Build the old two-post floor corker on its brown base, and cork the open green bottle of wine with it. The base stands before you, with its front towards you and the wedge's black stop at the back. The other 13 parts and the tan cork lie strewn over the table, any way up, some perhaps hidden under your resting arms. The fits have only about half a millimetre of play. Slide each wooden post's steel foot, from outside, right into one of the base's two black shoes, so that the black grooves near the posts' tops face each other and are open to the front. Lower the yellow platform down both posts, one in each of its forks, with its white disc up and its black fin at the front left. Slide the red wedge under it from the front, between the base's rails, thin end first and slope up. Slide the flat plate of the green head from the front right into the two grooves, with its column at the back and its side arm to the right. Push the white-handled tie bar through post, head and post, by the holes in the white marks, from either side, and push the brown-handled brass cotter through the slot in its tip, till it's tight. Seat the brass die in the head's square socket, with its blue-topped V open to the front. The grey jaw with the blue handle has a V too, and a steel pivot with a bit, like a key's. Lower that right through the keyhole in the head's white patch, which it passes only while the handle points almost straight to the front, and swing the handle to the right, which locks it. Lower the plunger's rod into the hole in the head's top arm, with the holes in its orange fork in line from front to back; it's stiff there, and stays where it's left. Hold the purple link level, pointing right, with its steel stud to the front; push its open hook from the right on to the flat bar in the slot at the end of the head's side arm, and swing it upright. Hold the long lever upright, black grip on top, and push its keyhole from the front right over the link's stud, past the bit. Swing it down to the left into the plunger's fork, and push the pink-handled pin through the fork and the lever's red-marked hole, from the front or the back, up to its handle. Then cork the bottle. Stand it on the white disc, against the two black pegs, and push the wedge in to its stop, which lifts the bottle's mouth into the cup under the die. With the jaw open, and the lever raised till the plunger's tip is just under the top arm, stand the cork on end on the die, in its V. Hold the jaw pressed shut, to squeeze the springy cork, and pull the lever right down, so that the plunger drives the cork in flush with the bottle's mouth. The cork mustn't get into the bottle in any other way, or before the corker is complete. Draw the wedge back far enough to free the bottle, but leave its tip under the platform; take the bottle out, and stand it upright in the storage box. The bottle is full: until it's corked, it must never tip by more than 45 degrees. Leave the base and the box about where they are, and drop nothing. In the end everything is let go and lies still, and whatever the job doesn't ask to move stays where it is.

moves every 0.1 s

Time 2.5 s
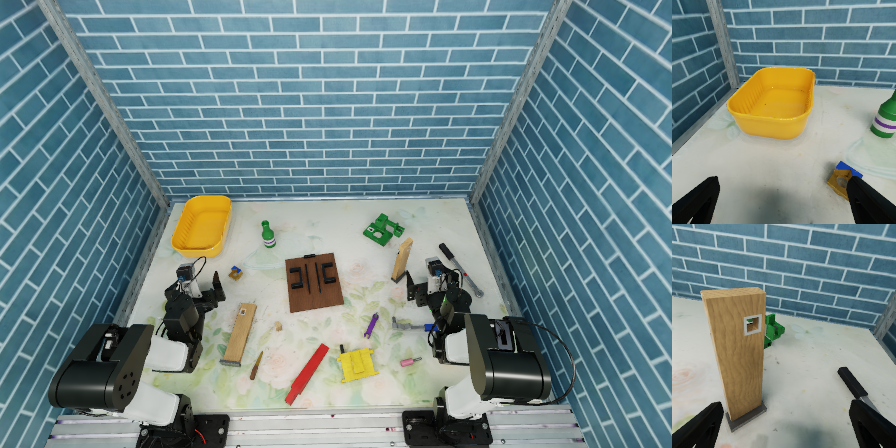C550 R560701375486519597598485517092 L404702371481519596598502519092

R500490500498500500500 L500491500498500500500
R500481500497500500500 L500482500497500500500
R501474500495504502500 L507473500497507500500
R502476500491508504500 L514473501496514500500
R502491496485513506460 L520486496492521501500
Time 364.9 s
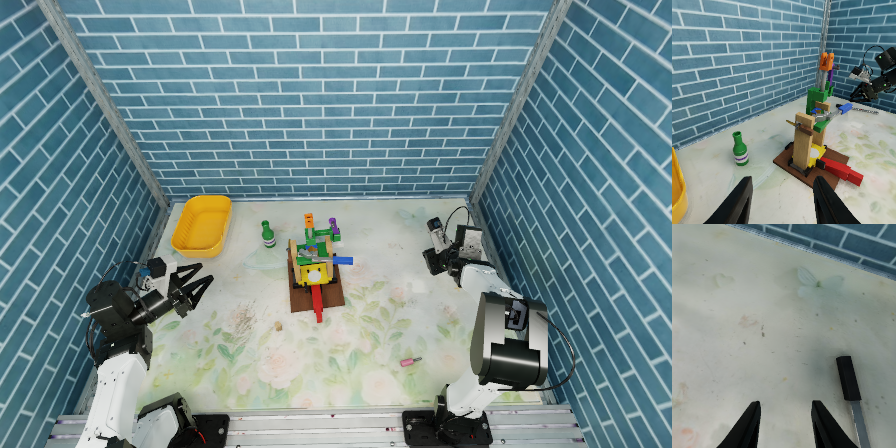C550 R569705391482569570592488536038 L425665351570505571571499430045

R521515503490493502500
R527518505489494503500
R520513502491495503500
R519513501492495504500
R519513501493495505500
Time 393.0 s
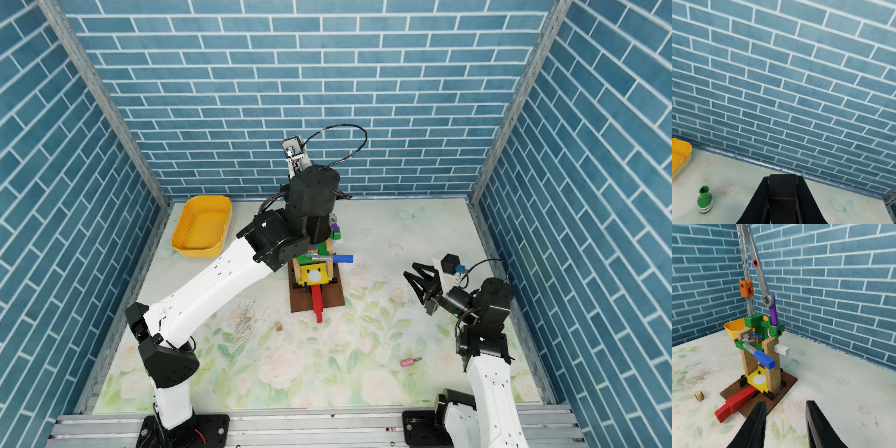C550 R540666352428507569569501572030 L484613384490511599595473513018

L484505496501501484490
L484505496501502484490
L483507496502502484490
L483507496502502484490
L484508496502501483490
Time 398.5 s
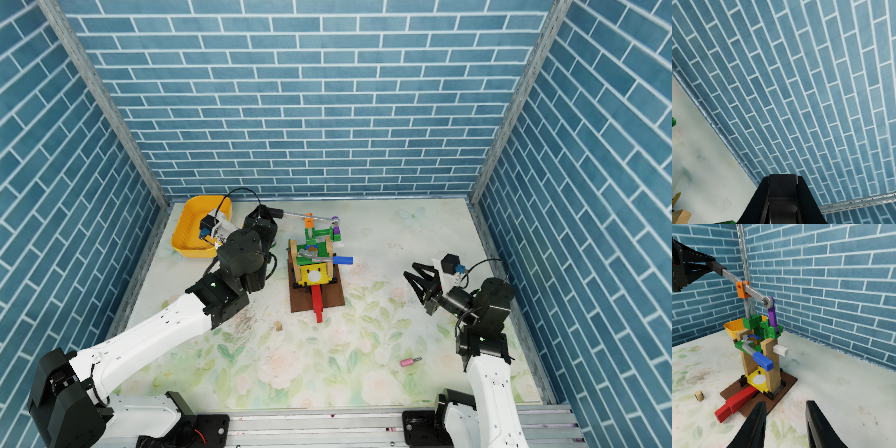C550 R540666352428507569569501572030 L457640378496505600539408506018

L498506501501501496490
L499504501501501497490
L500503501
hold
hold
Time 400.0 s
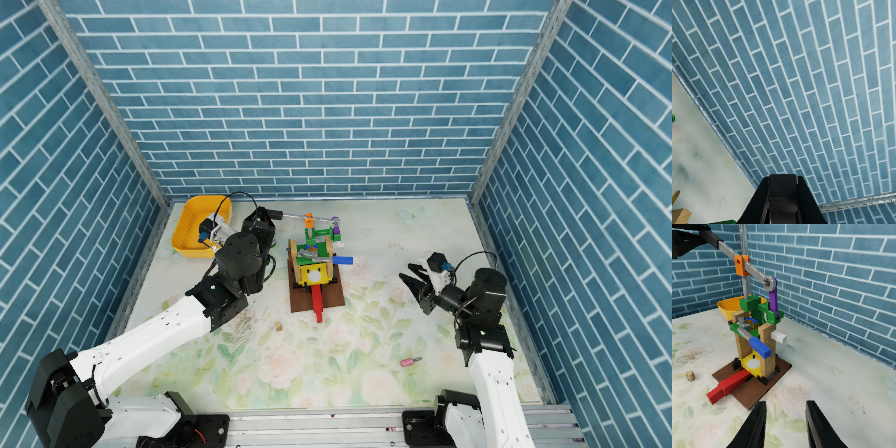C550 R538669352430522569568490572031 L456641378497504600536407505018

R492542484488497473507
R494539481488495472505
R497536481488495472500
R499533480488494472500
R499532479489493473500
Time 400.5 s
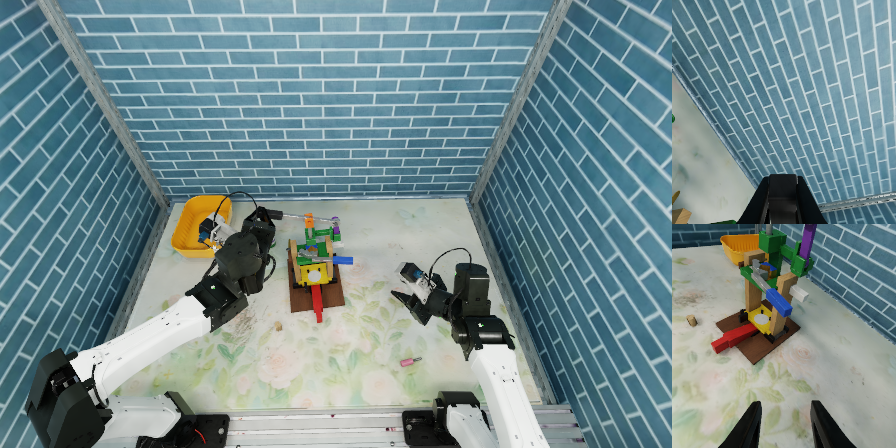C550 R535679347438550560558478579037 L456641378497504600536407505018

R501531477488492473500
R502529477488492473500
R503525477489492473500
R504524477489492473500
R506523476490491474500
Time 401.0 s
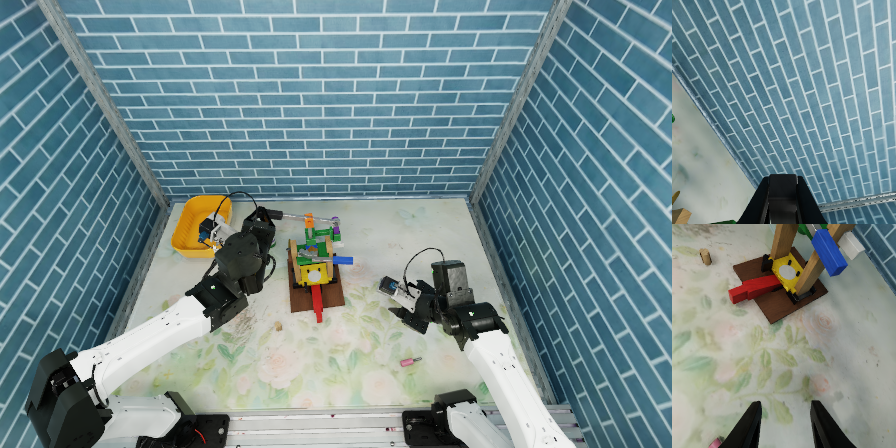C550 R533687340451574546540472587037 L456641378497504600536407505018

R508523477490492474500
R509523477490491474500
R509521477490491474500
R511520477490491474500
R511519477490492474500
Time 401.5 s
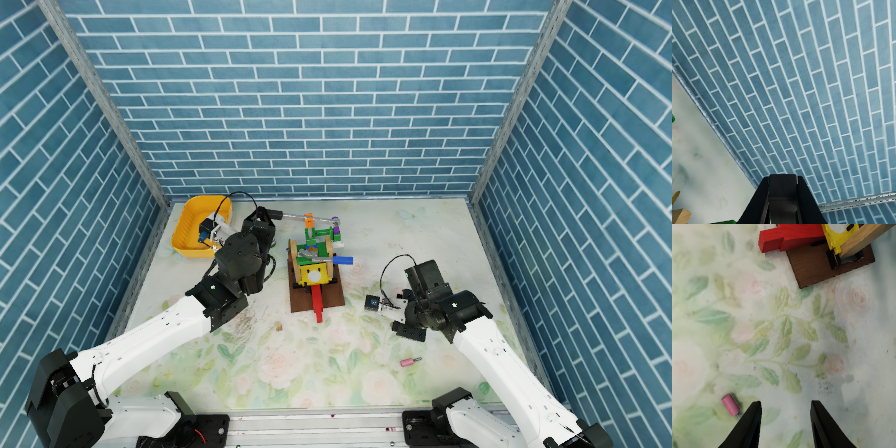C550 R534693333471590532519472594037 L456641378497504600536407505018

R512518477490492473500
R512517477490492473500
R512515477490492473500
R512514477490493474500
R511512477491493474500
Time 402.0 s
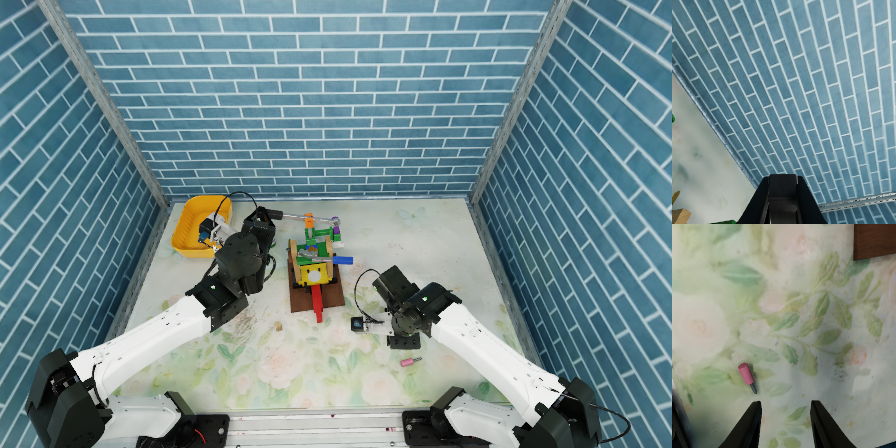C550 R534698327496598520497480598037 L456641378497504600536407505018

R512511477492493474500
R512513479492492475500
R513516480492492475500
R516523481492492475500
R518527481492493476500
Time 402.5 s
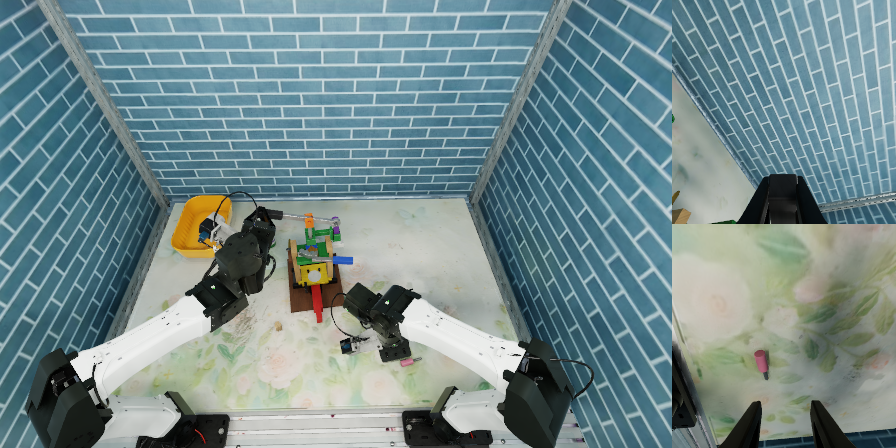C550 R534705321520597513480491598037 L456641378497504600536407505018

R520523484493495480500
R521522487495497485500
R519519491497498490500
R518518492498498491500
R516517493497498492500
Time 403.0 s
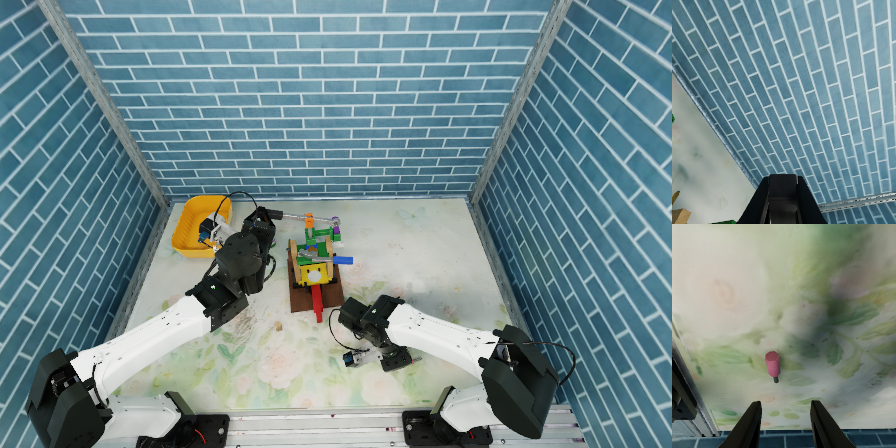C550 R538712319531594511476496597037 L456641378497504600536407505018

R514514494497498493500
R514513493497498493500
R514512492497498493500
R515512492497498493500
R516511492497498493500
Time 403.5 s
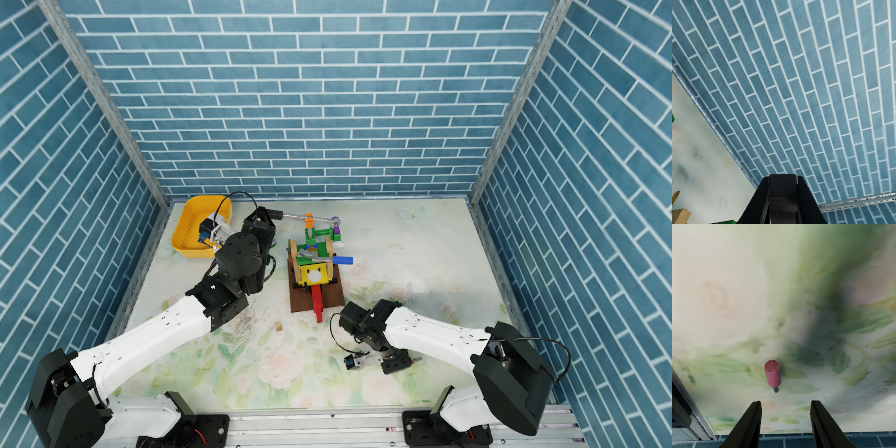C550 R539716319532594512475496597037 L456641378497504600536407505018

R514509492496498493500
R513506493496498494500
R513504492496498494500
R513503492496498494500
R514503491496498494500
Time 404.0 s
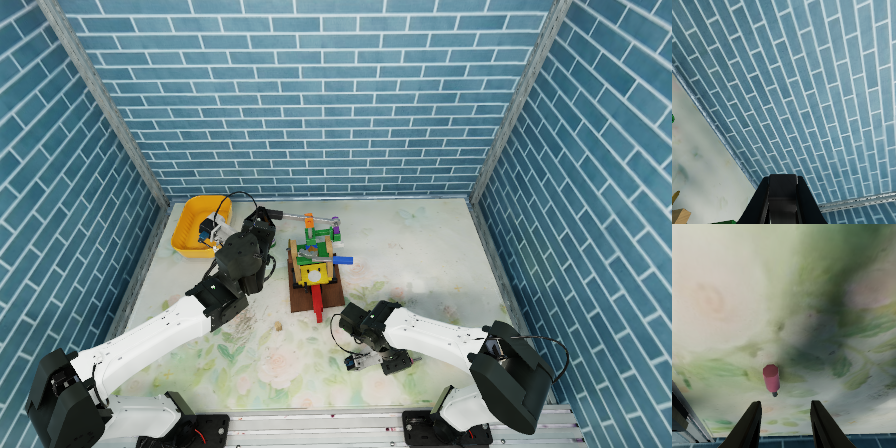C550 R539717319533594512474496597037 L456641378497504600536407505018

R514503491496499494500
R512502492497499494500
R509500494498499496500
R506499496498500497500
R504500497
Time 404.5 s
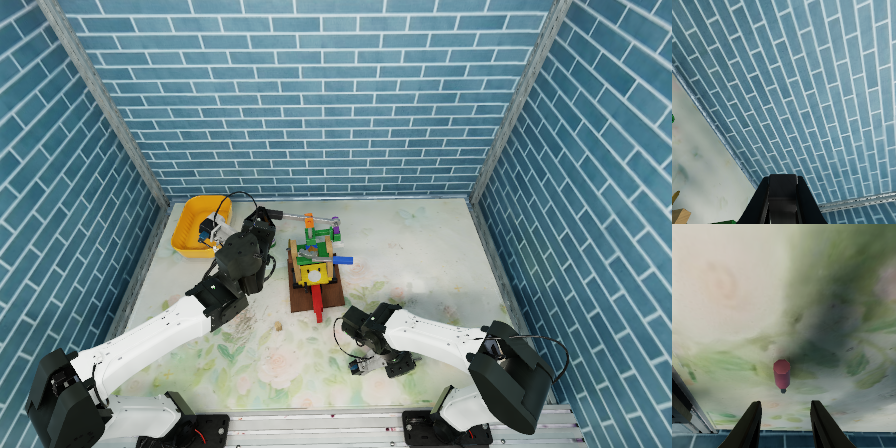C550 R542718318537592510474500596037 L456641378497504600536407505018

R501500498
R500500499
hold
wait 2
R501508503501499501500
R502514505
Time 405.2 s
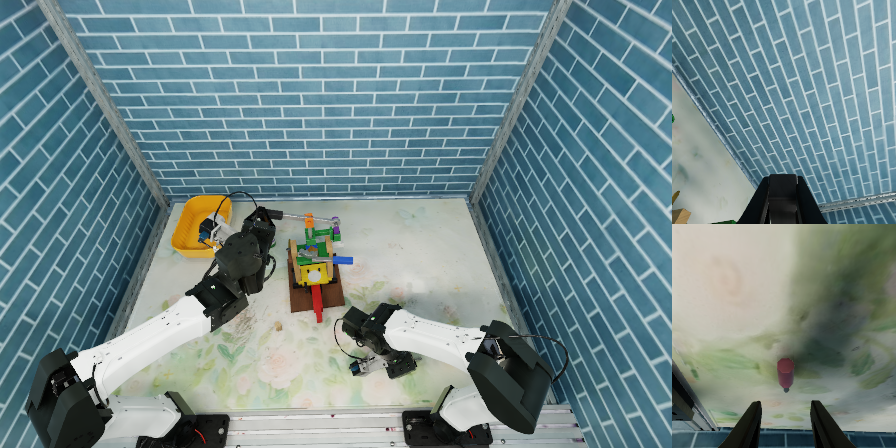C550 R543719317538592509473502596037 L456641378497504600536407505018

R502517506502499502500
R500515507503499503500
R499513507503499503500
R499511507502499503500
R500510506
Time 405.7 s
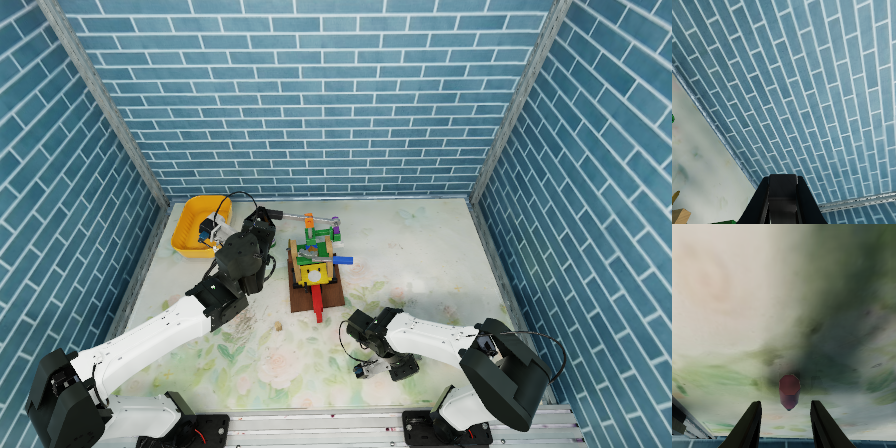C550 R546724317538592509473502596037 L456641378497504600536407505018

R499507505
R499507504502500501500
R500507504
R501508503501500500500
R501506503
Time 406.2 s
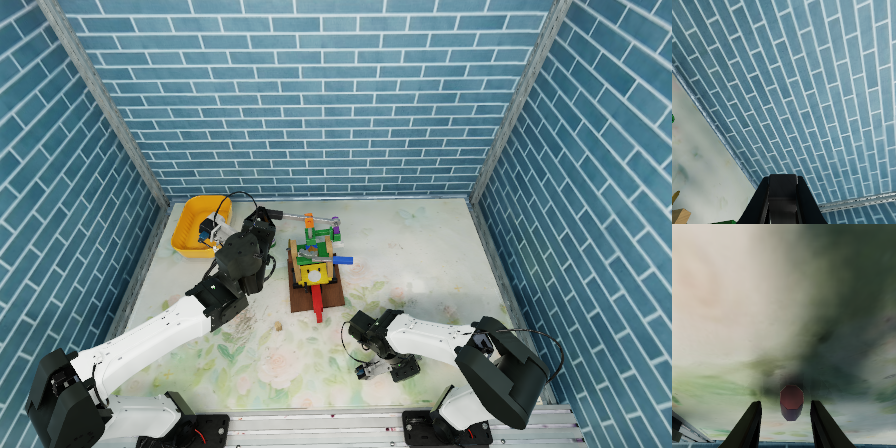C550 R547726317539592508473502596037 L456641378497504600536407505018

R499504504
R498502504
R498502503
R498501503
R498501503
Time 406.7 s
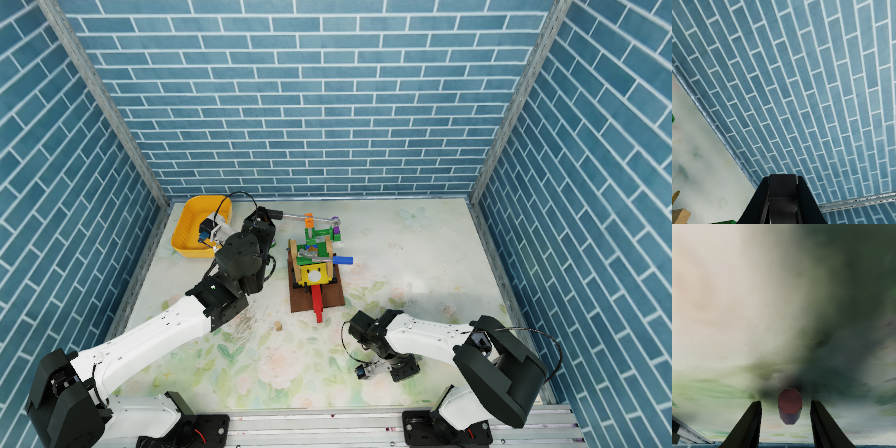C550 R547727318538592509473502596037 L456641378497504600536407505018

R499501503
R499501502
hold
hold
R500500500500500500463
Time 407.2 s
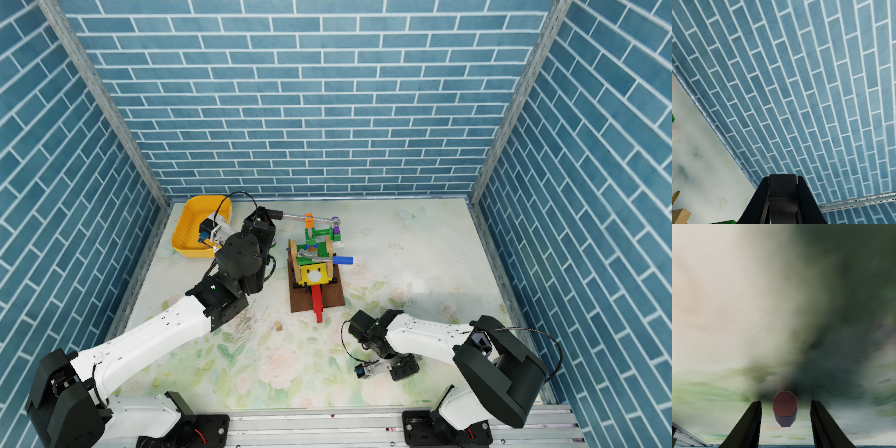C550 R546727318538592510473501596027 L456641378497504600536407505018

R500500499500500500463
R500500499500500500484
R500500500500500500487
R500500500500500500487
R500500500500500500487
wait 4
R501492499
R502484498499500499490
R501471498498500500490
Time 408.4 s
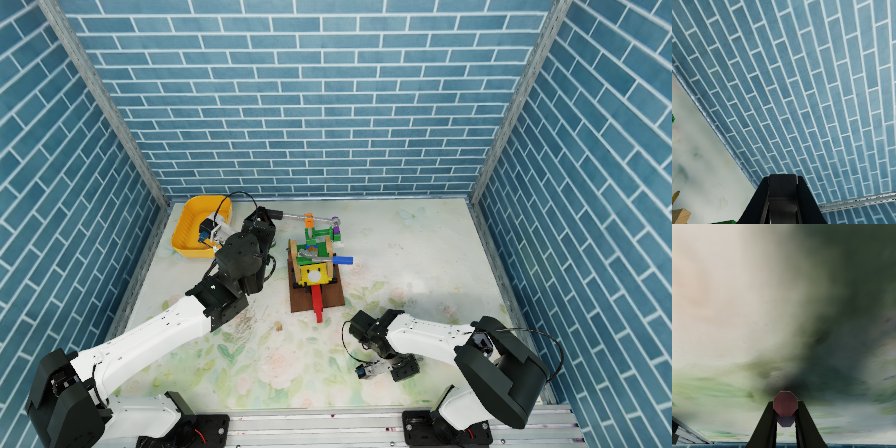C550 R547726318538592509473502596014 L456641378497504600536407505018

R499459499498499500490
R490454506502495507490
R483455510504491512490
R478460512507488516490
R474465514508486518490
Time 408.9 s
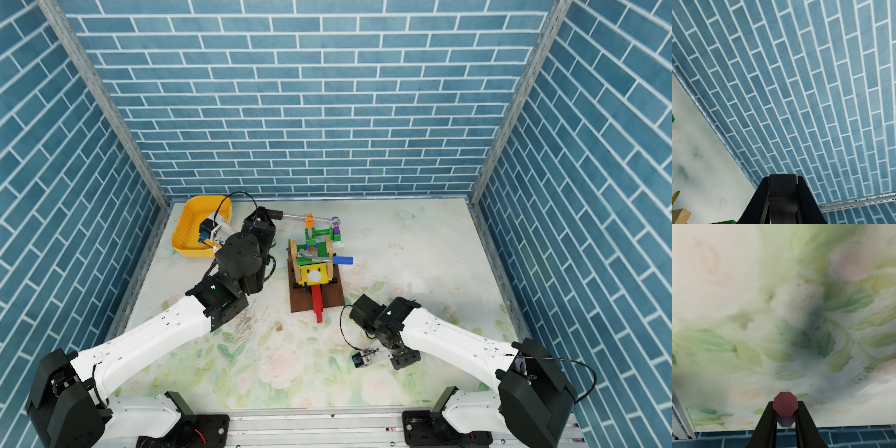C550 R541710323526595520466490593014 L456641378497504600536407505018

R471470515509486519490
R467471517510485521490
R463471520511485523490
R460469522513485524490
R458467522514484525490
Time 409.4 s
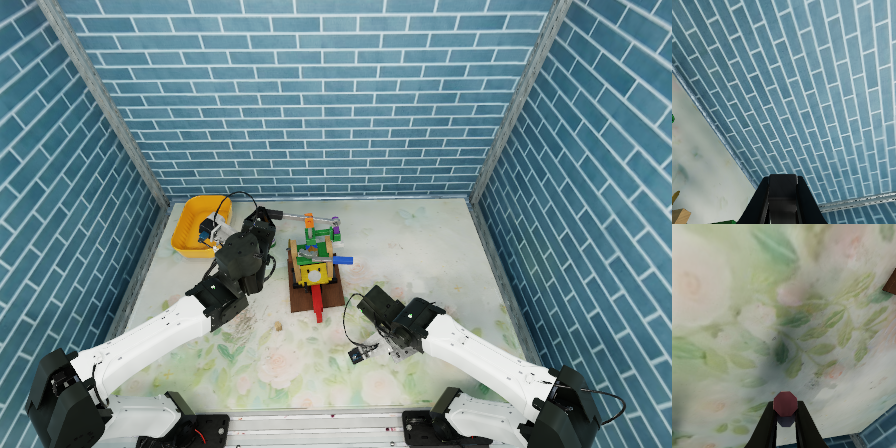C550 R533703327502595532454472585014 L456641378497504600536407505018

R456464522514484525490
R456462523515484526490
R455460522515483526490
R455457522517483527490
R455455521517483528490
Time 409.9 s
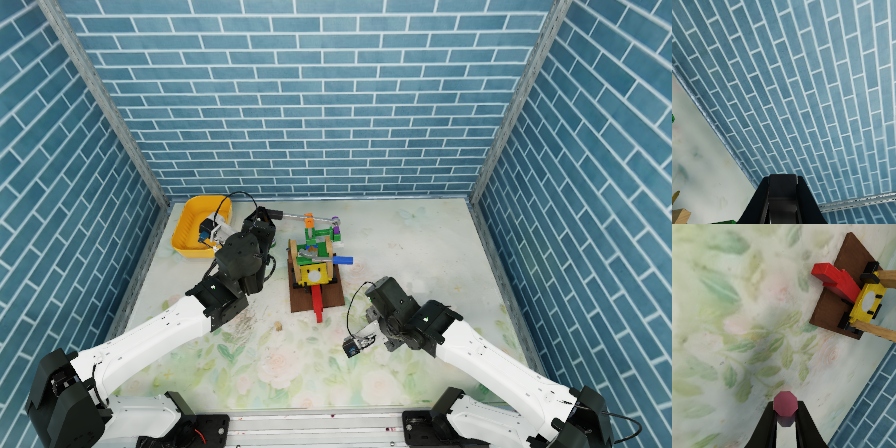C550 R522694334473586543450450571014 L456641378497504600536407505018

R455454520518482528490
R456454518518482527490
R457454517518482526490
R458451516518482527490
R459448516519481527490
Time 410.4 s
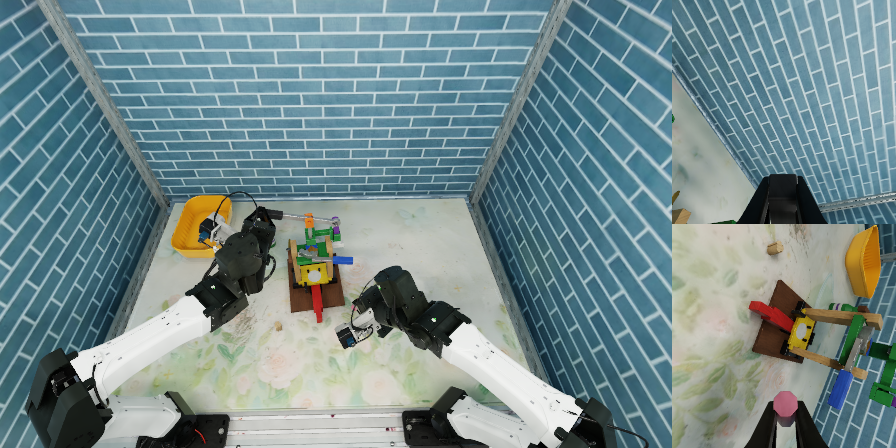C550 R510684340446569548456428553014 L456641378497504600536407505018

R460446514520481527490
R460445512521481527490
R462446510521480527490
R464447508521480526490
R467445507522480526490
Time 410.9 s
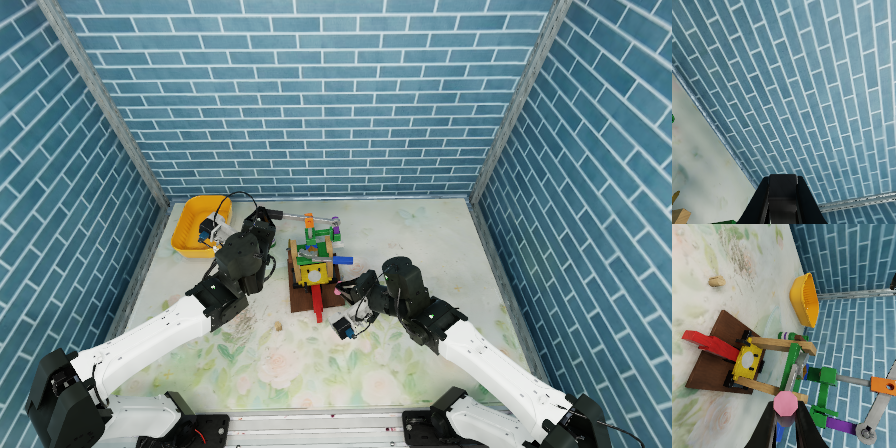C550 R499673345423545546468411533014 L456641378497504600536407505018

R468443505523480526490
R471441504523480526490
R473442507522480525490
R475442510521481523490
R477448516519483521490
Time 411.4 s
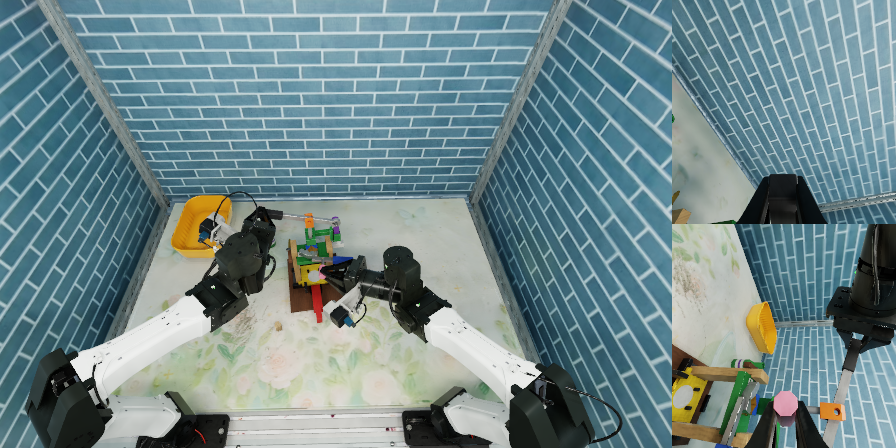C550 R490665351409520535484402514014 L456641378497504600536407505018

R479449518518485519490
R486451512516488516490
R491457510514491512490
R494463510511493509490
R495469513509494508490
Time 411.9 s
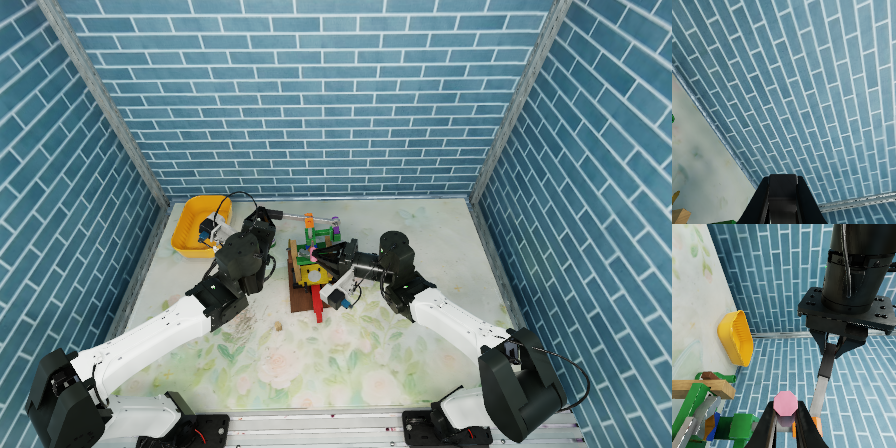C550 R485659359404507528494400505014 L456641378497504600536407505018

R496475511507495506490
R497477508506496506490
R497476506507497506490
R497476507507497506490
R497477507506497505490
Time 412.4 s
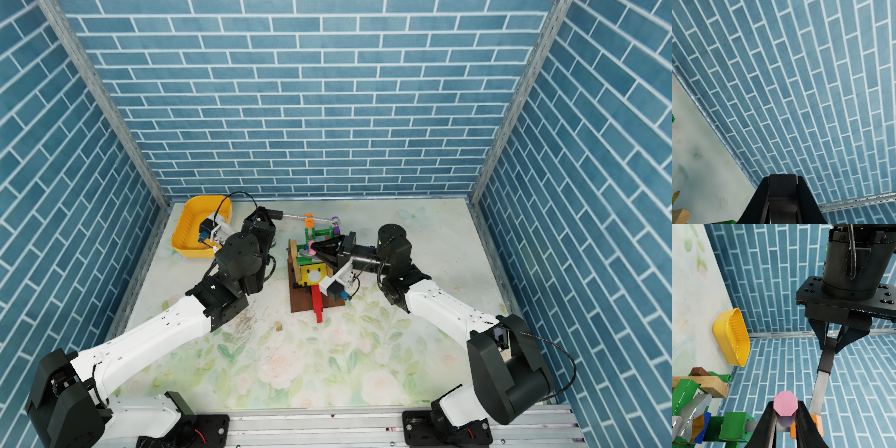C550 R484659364404506527495400504014 L456641378497504600536407505018

R498477508506497505490
R498477508506498505490
R498478505506498505490
R498479502505498504490
R498478500506497505490
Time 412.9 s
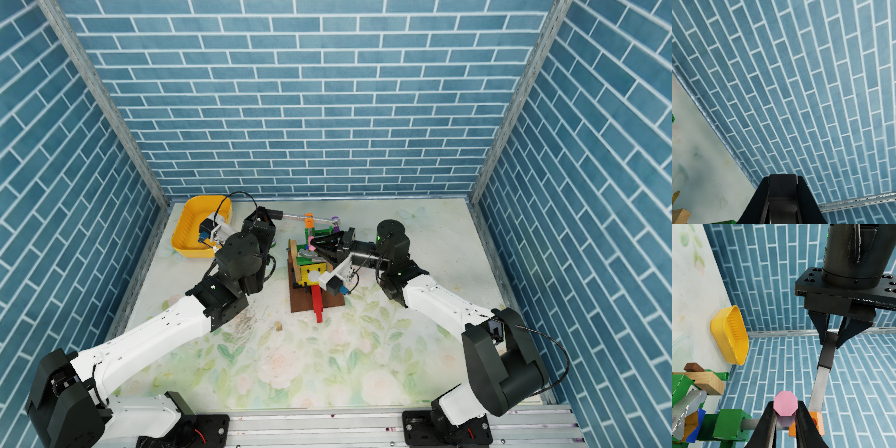C550 R484659366404506527495400504014 L456641378497504600536407505018

R499478500506497505490
R499479499505497504490
R499479499505498504490
R499481499505498504490
R499488499503499503490
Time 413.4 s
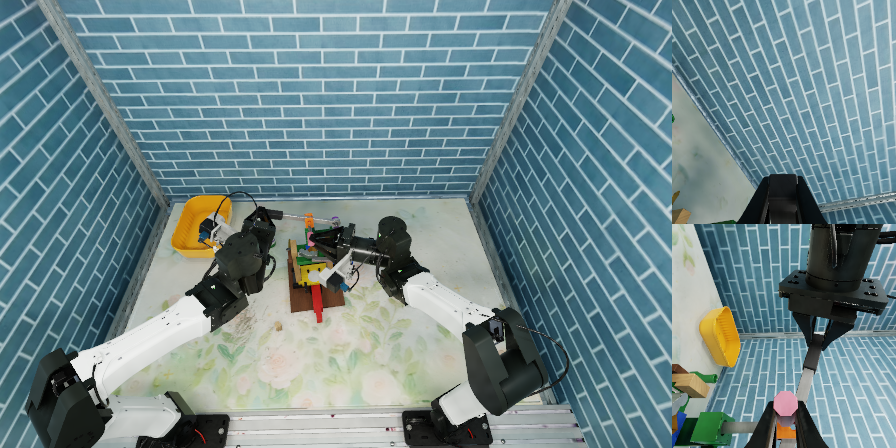C550 R484654366403502526498400500014 L456641378497504600536407505018

R500494499
R500497500
hold
hold
hold
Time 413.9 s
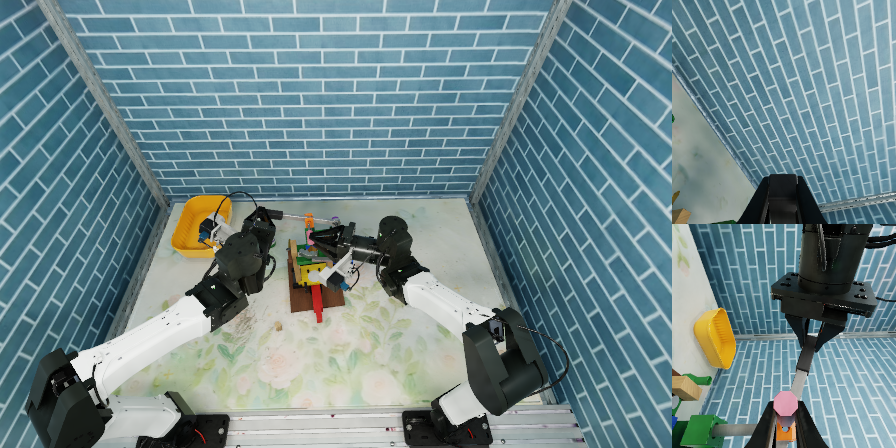C550 R484653366403500525500400499014 L456641378497504600536407505018

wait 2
R501501501
R502501502
R502501503
R501501503
R499501503
R499502503
R499504503
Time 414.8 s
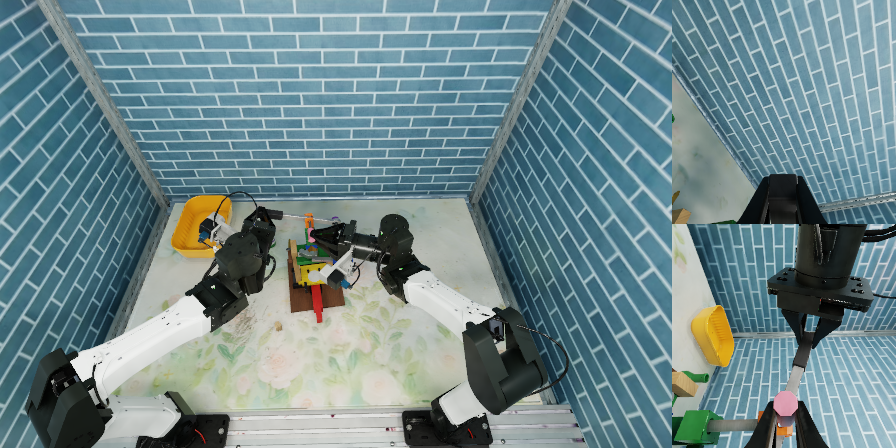C550 R484652367403500526500400499014 L456641378497504600536407505018

R499505503
R499505503
R499504503
R500504502
R500503502
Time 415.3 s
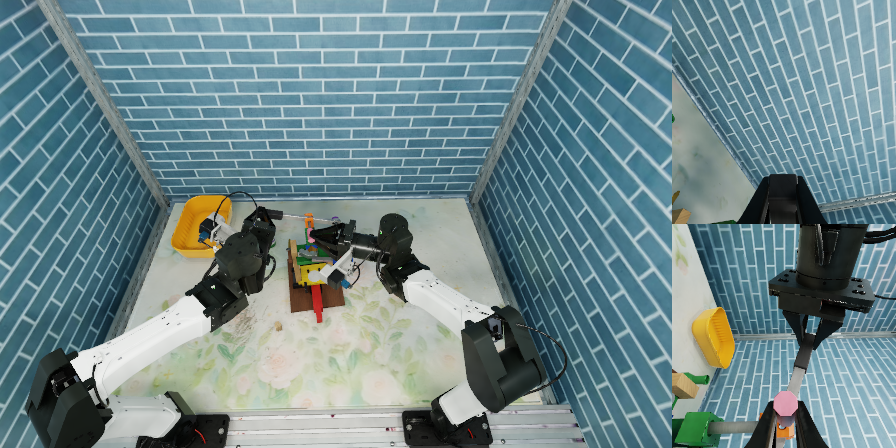C550 R484652367403500525500400499014 L456641378497504600536407505018

R500503502
R500503502
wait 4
R500500500
R500500501
R500500502
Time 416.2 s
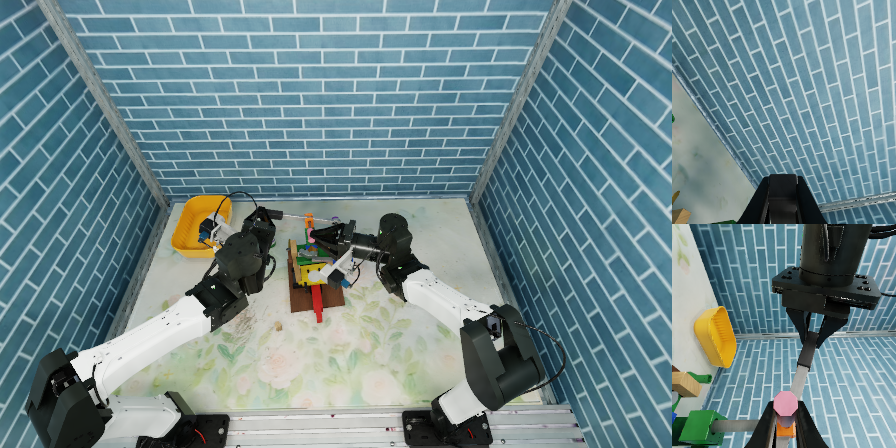C550 R484653368403500525499400499014 L456641378497504600536407505018

R500500503
R500501503
R500501503
R500501503
R500501503
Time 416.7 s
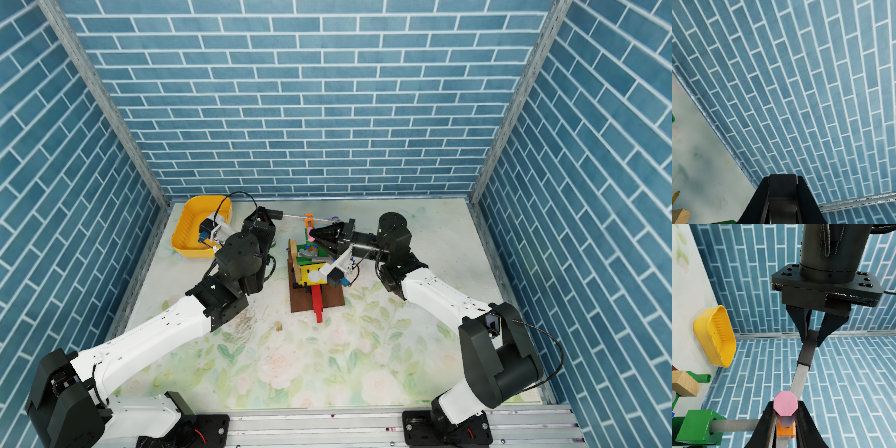C550 R484653369403500525499400500014 L456641378497504600536407505018

R500500503
R501500503
R501500503
R501500502
hold
